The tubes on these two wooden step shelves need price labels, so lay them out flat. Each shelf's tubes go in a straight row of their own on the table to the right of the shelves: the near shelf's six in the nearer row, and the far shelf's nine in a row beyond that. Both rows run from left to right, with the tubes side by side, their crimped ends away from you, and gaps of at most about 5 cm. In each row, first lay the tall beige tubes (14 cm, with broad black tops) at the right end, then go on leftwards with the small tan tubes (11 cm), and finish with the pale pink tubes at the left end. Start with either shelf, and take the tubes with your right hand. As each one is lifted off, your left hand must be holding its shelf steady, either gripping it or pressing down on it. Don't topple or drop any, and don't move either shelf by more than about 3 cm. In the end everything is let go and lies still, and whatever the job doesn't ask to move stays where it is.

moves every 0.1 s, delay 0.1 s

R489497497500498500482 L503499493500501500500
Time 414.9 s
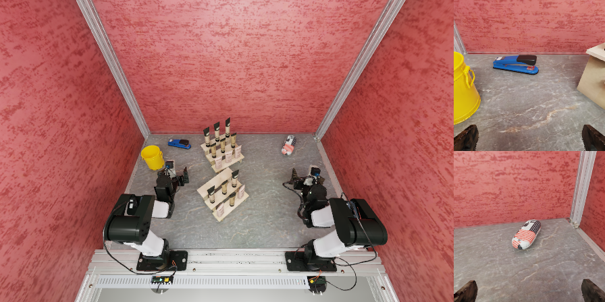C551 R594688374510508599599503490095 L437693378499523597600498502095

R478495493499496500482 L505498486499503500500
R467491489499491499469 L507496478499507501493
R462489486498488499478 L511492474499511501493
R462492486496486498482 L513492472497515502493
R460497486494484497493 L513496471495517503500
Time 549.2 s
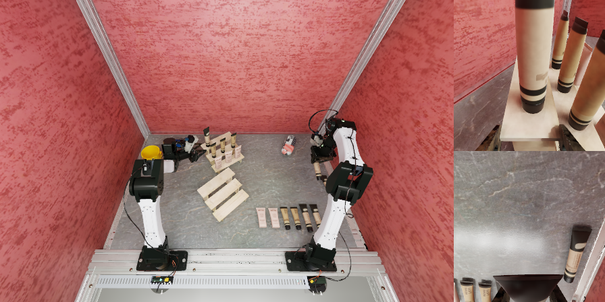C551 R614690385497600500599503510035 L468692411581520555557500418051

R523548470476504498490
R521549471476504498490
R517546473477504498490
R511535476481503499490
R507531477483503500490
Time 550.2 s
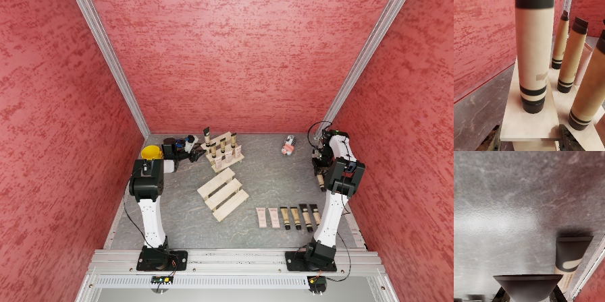C551 R624712381503597478600498503035 L468692411581520555557500418051

R499521479489501502490
R498522478489501502490
R497522477488501503490
R497521478488501503490
R497521478488501503490
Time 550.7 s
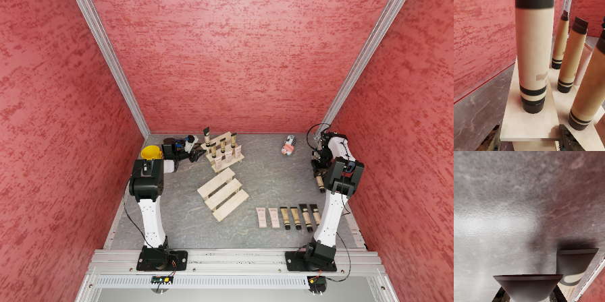C551 R625715381504598479600497503035 L468692411581520555557500418051

R496521477488501503490
R496519476488501503490
R496517475488501503490
R496515476488501503490
R496513476488501503490
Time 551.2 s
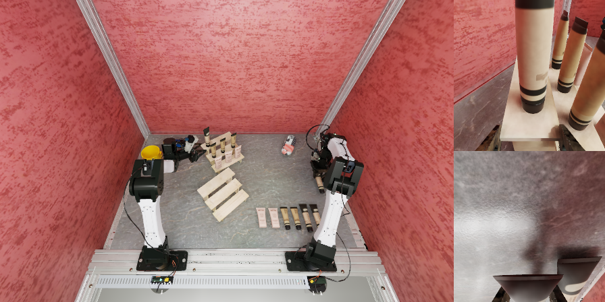C551 R625717381504598479600497503035 L468692411581520555557500418051

R496512476488501503490
R496511478488501503490
R496509481490501503490
R497505489494501502490
R498501496
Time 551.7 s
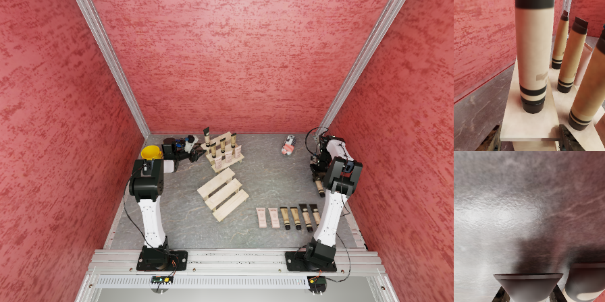C551 R624720376502595469600499502035 L468692411581520555557500418051

hold
hold
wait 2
R499499500500500500514
R500498501500500500508
R500486501500500500505
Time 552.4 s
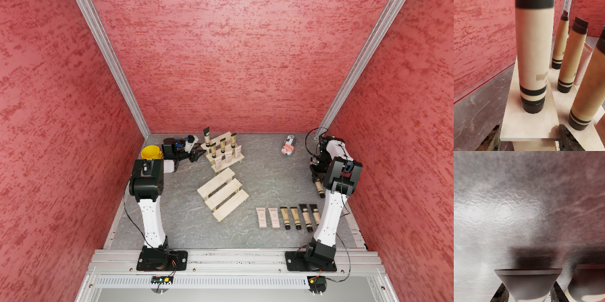C551 R624720375501595468600499502045 L468692411581520555557500418051

R500475502
R497464504505498501500
R493458503507497502500
R480459503513495504500
R469455506520493506500
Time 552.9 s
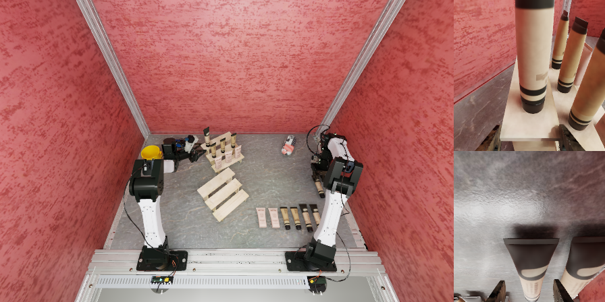C551 R623713374499595468600501502043 L468692411581520555557500418051

R460457510525491507506
R455463520530489508506
R453471525531488508506
R453476526531488509500
R454476527531489509500
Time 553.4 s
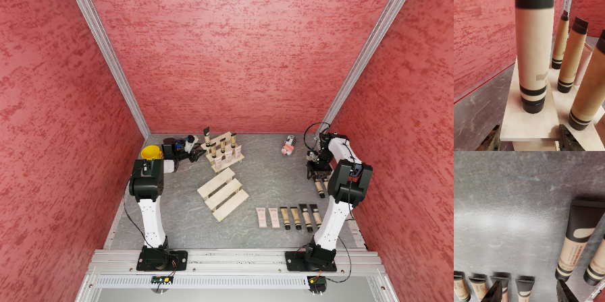C551 R607703371491599489599510512050 L468692411581520555557500418051

R454473528532489509500
R453471529533489509500
R452469529534489509500
R451469528533489509500
R451469529533490510500
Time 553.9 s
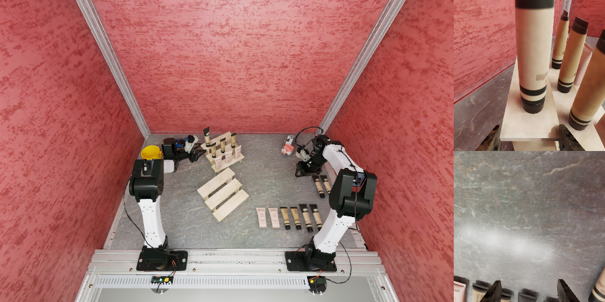C551 R592699373482598510596515525050 L468692411581520555557500418051

R451468529534490510500
R451467528534491511500
R450465528534491511500
R449462530535491512500
R449461530535490512500
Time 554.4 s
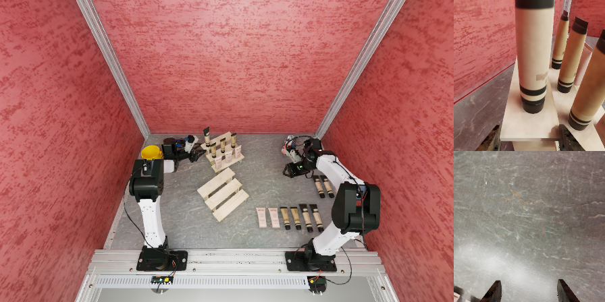C551 R575696375469589532590517540050 L468692411581520555557500418051

R449459529535490512500
R448457529535490512500
R447455528536491513500
R447453527536491513500
R448451526537491513500
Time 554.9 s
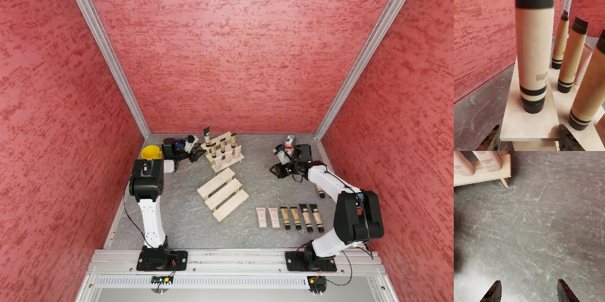C551 R556693378454573550583515554050 L468692411581520555557500418051

R448448526537490514500
R448446525538490514500
R447444524536491514500
R447447522534492513500
R448452521527494511500
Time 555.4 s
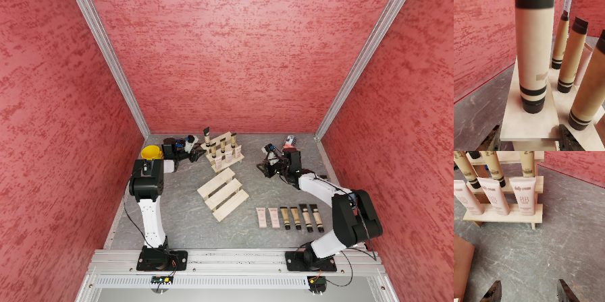C551 R538686383440550562574507567050 L468692411581520555557500417051

R450457519521497508500
R452457519516500506500
R452451522515501506500
R453449522515502506500
R455455520512502506500
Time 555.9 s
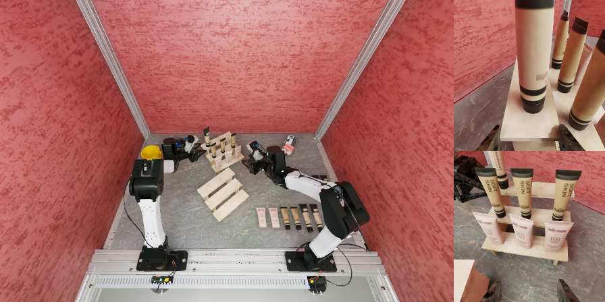C551 R519681387436543563571503570050 L468692411581520555557500417051

R455462518510502505500
R455465517508502505500
R455466517508502504500
R455465517508502505500
R455465518508502505500
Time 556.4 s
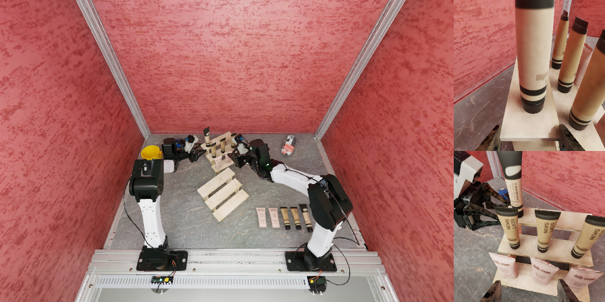C551 R502676391435541564571501571050 L468692411581520555557500418051

R455466518507502505500
R456468520507502504500
R458469519506502504500
R470472514506502504500
R475475514506502505500
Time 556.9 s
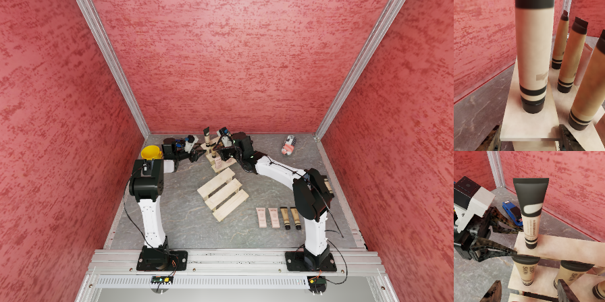C551 R486672398436541565571500570050 L468692411581520555557500417051

R479476514506501505500
R477474517507501505500
R478474514507500505500
R482474509507500505500
R486475508507500506500
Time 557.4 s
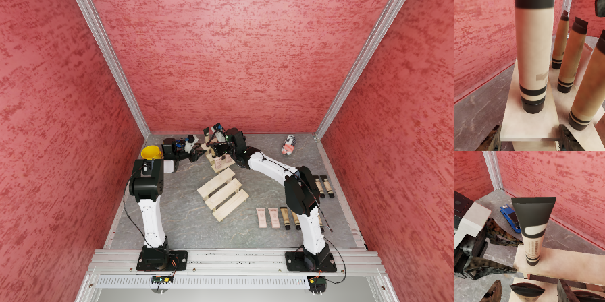C551 R481672403437542565572500569050 L468692411581520555557500417051

R488475509507500506500
R488475511507500506500
R489475512507500506500
R491475513508500506500
R492475512508500506500
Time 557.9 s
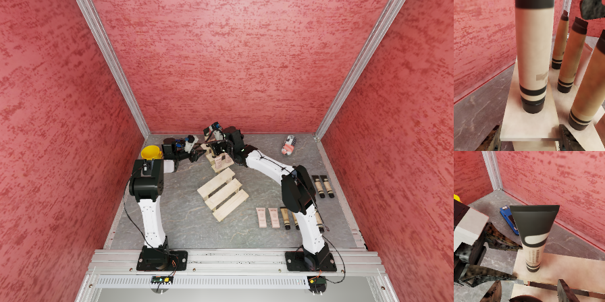C551 R480673404437542565572501569050 L468692411581520555557500417051

R492475509508500506500
R493474507508500506500
R493473507508500506500
R493472507508500506500
R493472507508500506500
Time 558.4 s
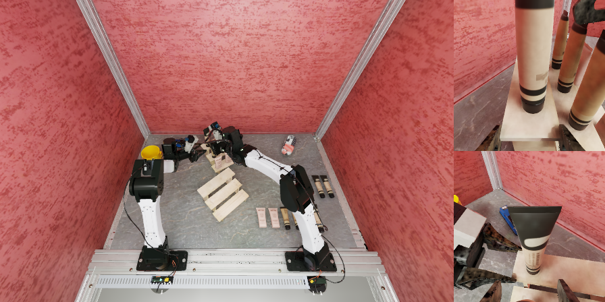C551 R479673405437542565572501569050 L468692411581520555557500417051

R494475505508500506500
R495481504506500505500
R497486503505499504500
R498490502503499502500
R499493500
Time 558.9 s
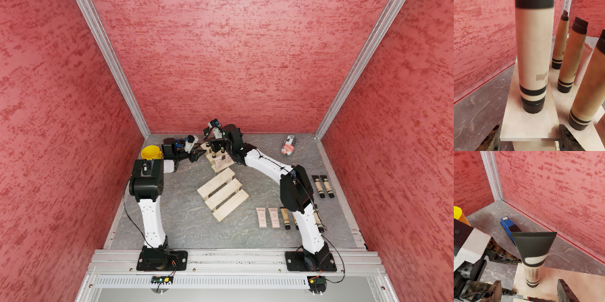C551 R478668407435536567572500569050 L468692411581520555557500417051

R499496500
hold
hold
hold
hold
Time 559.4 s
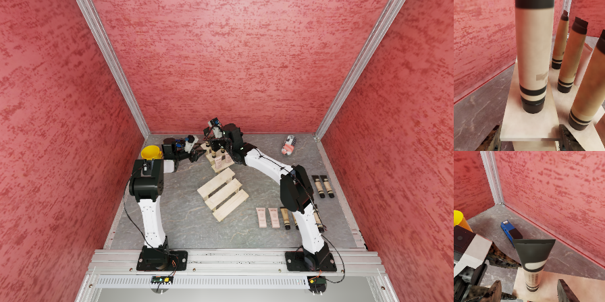C551 R477667407435534568572500569050 L468692411581520555557500417051

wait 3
R500502499
R501502499
R501502499
R497504505499501500500
R494507511
R490510516
R489517517498502499500
R492521514497502498500
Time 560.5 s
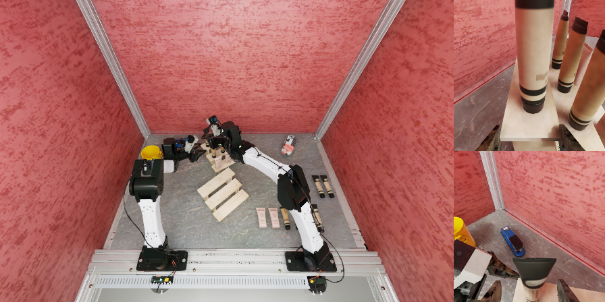C551 R474665410434532568572500570050 L468692411581520555557500417051

R495519511497502498500
R497515507497502498500
R498509506498502499500
R500508504
R501509503
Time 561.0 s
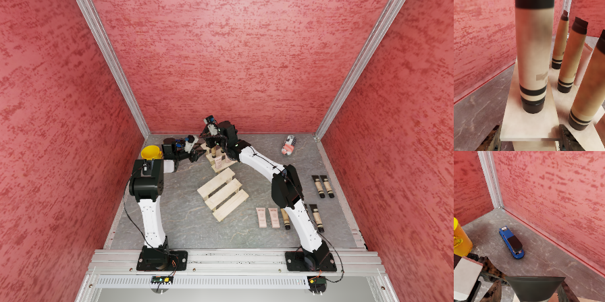C551 R471668414434533568571500570050 L468692411581520555557500417051

R501511502498502499500
R501511503498502499500
R501511503498502499491
R501510503498502499491
R501509502498502499479
R501505501498501499484
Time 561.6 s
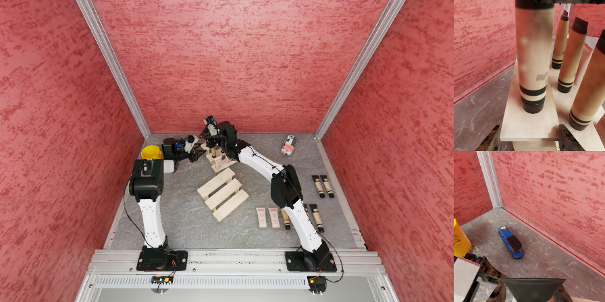C551 R471670414435534568572500569036 L468692411581520555557500417051

R501501501499501500491
R500501501500501500491
R500501500500500500491
R500497500
R500493500
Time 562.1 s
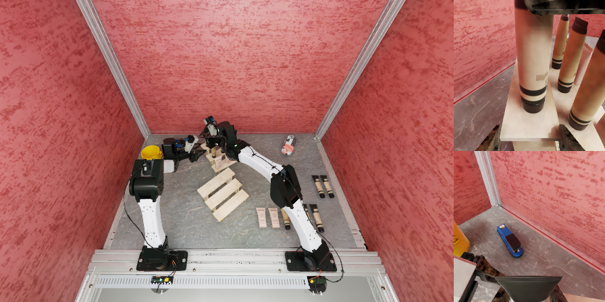C551 R471670414435535568573500569035 L468692411581520555557500417051

R502487498
R503481496
R503482497
R503482497
R502482497
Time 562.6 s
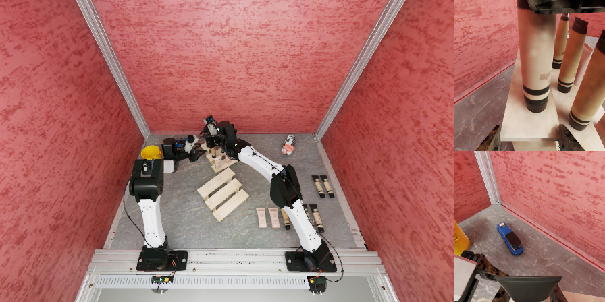C551 R472670414436537568573500569035 L468692411581520555557500417051

R502482497
R502482497
R502482497
R502482497
R502482497
R502483498
R501483499
R500484500503500502490
R500488501502500502490
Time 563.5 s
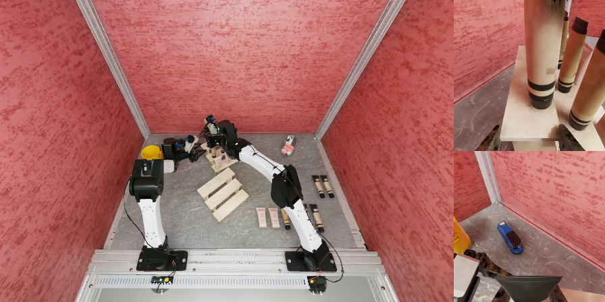C551 R472668413436537567573500569035 L468692411581520555557500417051

R500492501
R499496501
R500498501
hold
hold
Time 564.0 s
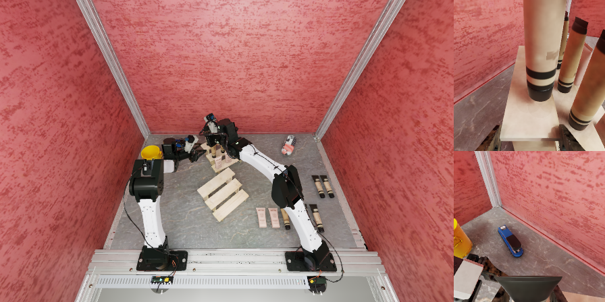C551 R472666413436536568573500569035 L468692411581520555557500417051

hold
R500488502
R499476503
R504466502
R509475502
R517502500493500494490
R524516498490500492490
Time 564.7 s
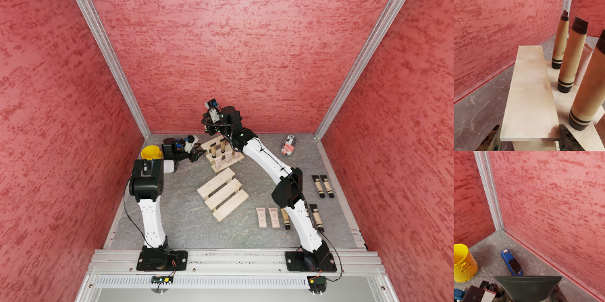C551 R474642414434524571573500568035 L468692411581520555557500417051

R530523495490499492490
R535512490492499493490
R539501486496498496490
R539494486499498498490
R538499485496498498490
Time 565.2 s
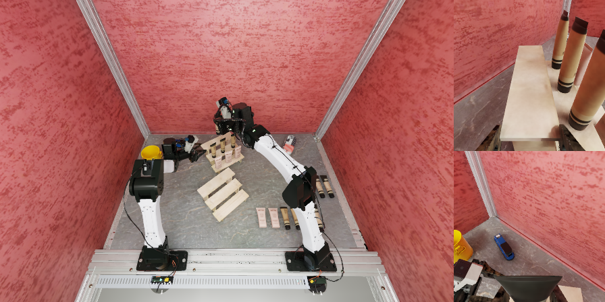C551 R489643412437535570575501566035 L468692411581520555557500417051

R536505488494499497490
R535514488490500496490
R536524486485501493490
R538531485481502492490
R539535483479503491490
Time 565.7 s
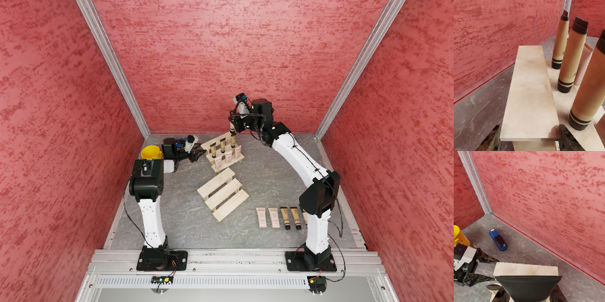C551 R506636408440538571577503564035 L468692411581520555557500417051

R540537482478503491490
R540536481478503492490
R540536480478503492490
R540535479479503492490
R540534478479502493490
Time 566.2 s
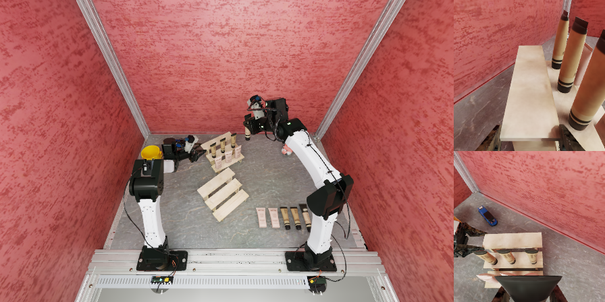C551 R525642404450557566583508556035 L468692411581520555557500417051

R539532478479502493490
R539532477479502493490
R538532477479502493490
R537533476479502494490
R537532476479502494490
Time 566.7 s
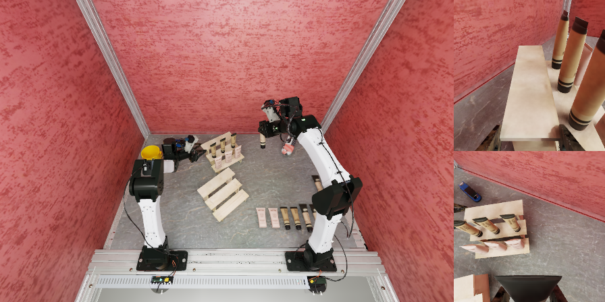C551 R541648400459570558587511548035 L468692411581520555557500417051

R537532476479502494490
R536532476480502494490
R535536476479502494490
R535540476478502494490
R535541476477502495490
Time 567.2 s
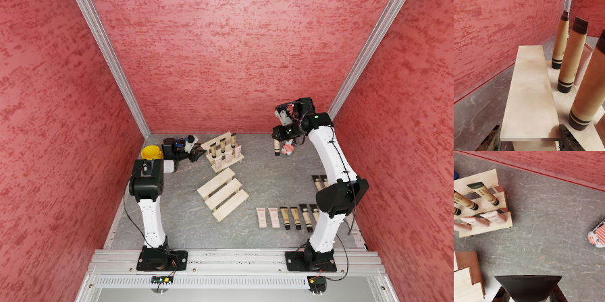C551 R557653395468581548591513539035 L468692411581520555557500417051

R536543477476502495490
R535546478476502494490
R534550479475502494490
R534555479473502494490
R534555478473503494490
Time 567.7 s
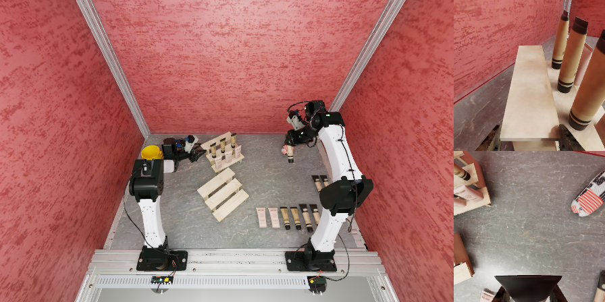C551 R574660390477591536595512530035 L468692411581520555557500417051

R535555478473503494490
R534553477474503495490
R533554476474503495490
R532555475473503495490
R531558474472503495490
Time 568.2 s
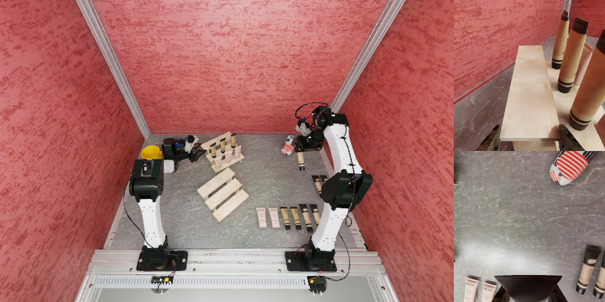C551 R587669388485596523597510522035 L468692411581520555557500417051

R530560472471503496490
R529562471470503496490
R528562470470503496490
R526562469470504497490
R524563468470504497490
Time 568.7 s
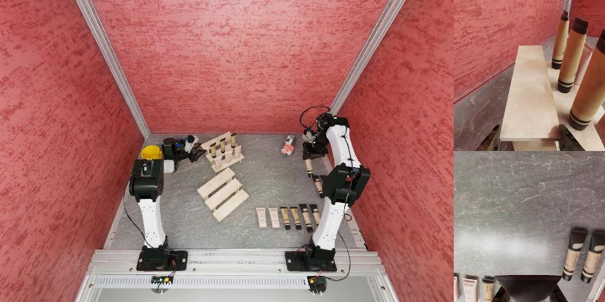C551 R601683385494600505599505512035 L468692411581520555557500417051

R522563468470504497490
R520564468470504497490
R516565468470505497490
R513562469471505498490
R507550471475504499490
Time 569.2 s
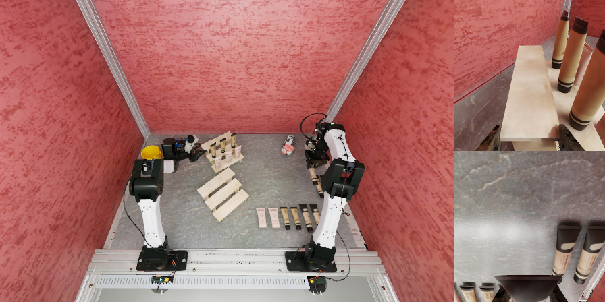C551 R610700383500599487600501505035 L468692411581520555557500417051

R503544472478503499490
R501538474481503500490
R500537475482502500490
R499540474481502501490
R498537472481502502490
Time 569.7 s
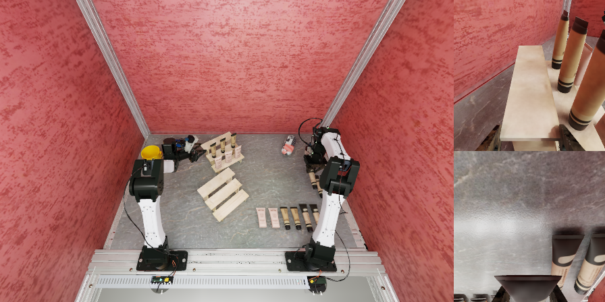C551 R613708383503598481600498502035 L468692411581520555557500417051

R497535471482501502490
R496532471483501502490
R496532471483501502490
R495532472483501503490
R495533472483501503490
